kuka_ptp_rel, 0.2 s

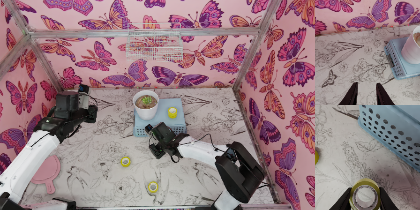R joints 42 93 53 -19 0 1, 286 -45 66, 38 35 -86, 66 -75 -1, 43. L joints -13 73 67 -31 -2 -1, 379 228 258, 78 -14 -61, -18 -98 0, 30. Camera -125 -51 892, 63 -1 -77, -2 -100 0

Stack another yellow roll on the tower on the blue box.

R: PTP_REL {A1 -3.93, A2 0.80, A3 9.22, A4 -8.37, A5 -0.21, A6 -0.28}
R: GRIP(32.6)
L: GRIP(30.5)
